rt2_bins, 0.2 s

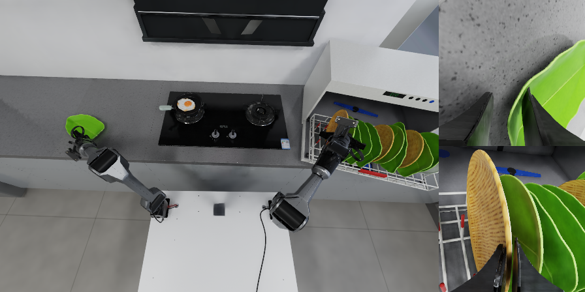R 236 -509 228, 62 -61 -49, -56 -78 28, 5. L 299 706 14, 48 50 -72, 51 51 69, 27. Camera -177 6 865, 48 0 -88, 1 -100 1

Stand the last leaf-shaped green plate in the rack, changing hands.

0 129 123 113 136 132 128 255 128 128 128 129 129 128 188
